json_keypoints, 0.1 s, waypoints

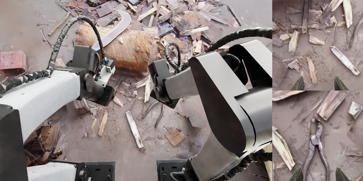R 282 -129 85, 25 -19 -95, -53 -85 2, 48. L 261 103 162, 17 -23 -96, -40 -90 14, 44. Camera 63 11 725, 36 -3 -93, -3 -100 2
{"right": {"points": [251.2, -106.6, 198.8, 299.8, -100.3, 84.1, 263.6, -157.5, 85.7]}, "left": {"points": [240.2, 130.4, 277.0, 247.9, 74.2, 166.5, 273.7, 131.9, 157.4]}}

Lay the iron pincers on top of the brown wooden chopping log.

{"right": {"points": [257.2, -107.0, 201.6, 308.4, -99.7, 88.1, 272.6, -158.3, 88.9]}, "left": {"points": [198.7, 139.8, 219.0, 190.1, 104.8, 100.4, 208.2, 164.8, 97.9]}}
